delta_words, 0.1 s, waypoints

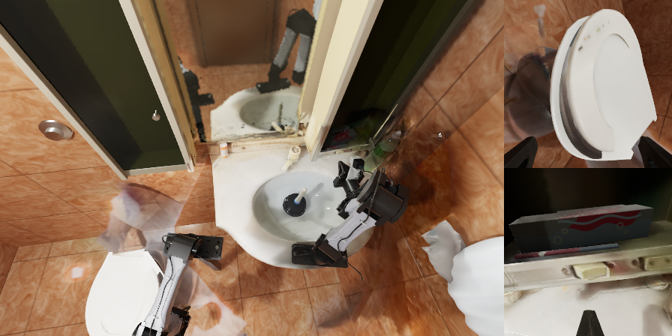R 376 840 459, -15 16 98, 99 6 14, 0. L -395 1266 -116, -74 67 -4, -63 -68 36, 90. Camera 931, 2 89 46, 100 -2 0

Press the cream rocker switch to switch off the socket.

R up 18 away 8 tipaway 5 tipright 2 open 1 L away 1 tipaway 0 close 1
